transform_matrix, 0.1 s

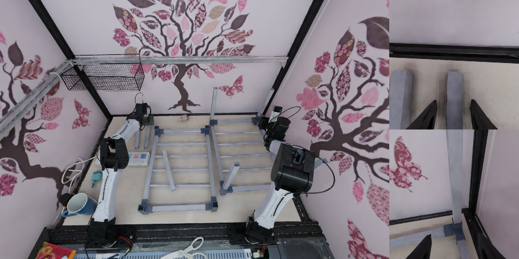R 545 -490 183, 98 -14 -17, -15 -99 -5, 58. L 675 254 34, 70 3 -72, 4 -100 0, 44. Camera -57 -61 798, 64 -1 -77, -2 -100 -1
right matrix: 0.157 -0.155 0.975 0.545 -0.077 -0.987 -0.144 -0.490 0.985 -0.053 -0.166 0.183; gripper: 0.058
left matrix: 0.716 0.044 0.697 0.675 0.034 -0.999 0.029 0.254 0.698 0.003 -0.716 0.034; gripper: 0.044

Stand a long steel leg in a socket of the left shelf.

right matrix: 0.158 -0.154 0.975 0.545 -0.076 -0.987 -0.144 -0.490 0.985 -0.051 -0.167 0.183
left matrix: 0.741 0.046 0.670 0.672 0.034 -0.999 0.031 0.254 0.670 0.000 -0.742 0.012
